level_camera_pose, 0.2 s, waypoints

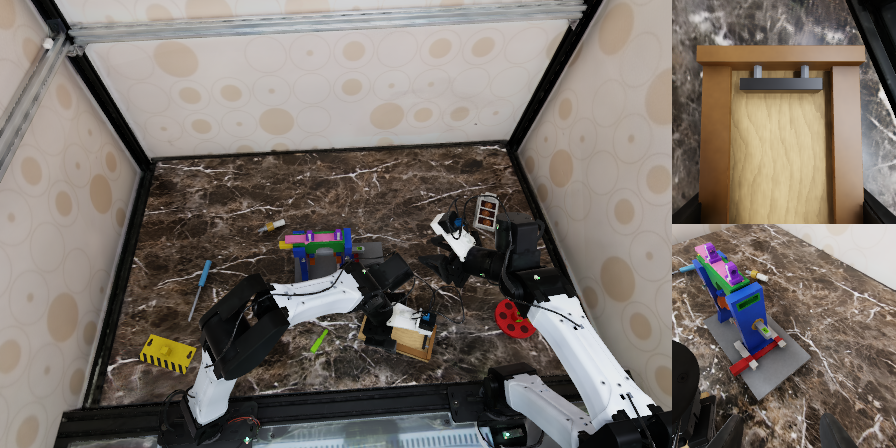R 198 726 401, -68 52 52, 60 0 80, 47. L 135 887 279, 44 88 -17, -32 -3 -95, 80. Camera 927, 0 84 54, 100 0 0
R550682350432552552560500580047 L534722320544588483468497405080

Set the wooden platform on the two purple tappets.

L534715320547587484468499405039
